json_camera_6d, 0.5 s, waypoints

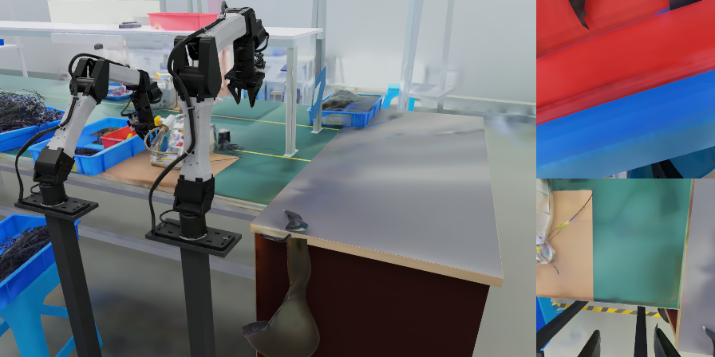R -68 -229 1262, 0 75 67, 92 27 -30, 39. L -440 -138 1620, 16 90 42, 60 -42 68, 37. Camera 556, 0 -92 -40
{"right": {"position": [-0.068, -0.229, 1.262], "rotation": [0.398, -0.611, 0.685, 0.917, 0.267, -0.295], "gripper": 0.039}, "left": {"position": [-0.440, -0.138, 1.620], "rotation": [-0.786, -0.142, 0.601, 0.597, -0.422, 0.682], "gripper": 0.037}}

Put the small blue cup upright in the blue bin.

{"right": {"position": [-0.068, -0.229, 1.262], "rotation": [0.399, -0.611, 0.684, 0.917, 0.268, -0.295], "gripper": 0.040}, "left": {"position": [-0.440, -0.138, 1.620], "rotation": [-0.786, -0.142, 0.601, 0.597, -0.422, 0.682], "gripper": 0.026}}
